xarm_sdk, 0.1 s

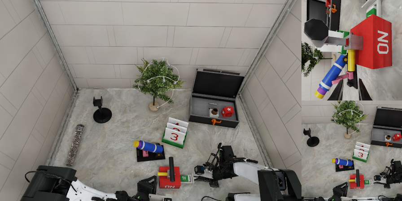R 139 -181 21, 1 71 -70, -100 0 -1, 8. L 106 28 98, 75 -50 -43, -50 -1 -87, 26. Camera -129 54 922, 65 -1 -76, 0 -100 1
right.set_servo_cartesian([139.0, -180.5, 21.4, -179.5, 45.4, -89.8])
right.set_gripper_position(75)
left.set_servo_cartesian([105.5, 28.5, 98.4, -116.2, -14.6, -116.5])
left.set_gripper_position(228)

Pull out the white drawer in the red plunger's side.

right.set_servo_cartesian([139.1, -181.0, 21.6, -179.5, 45.3, -89.8])
right.set_gripper_position(0)
left.set_servo_cartesian([105.7, 28.6, 98.2, -116.2, -14.6, -116.5])
left.set_gripper_position(230)
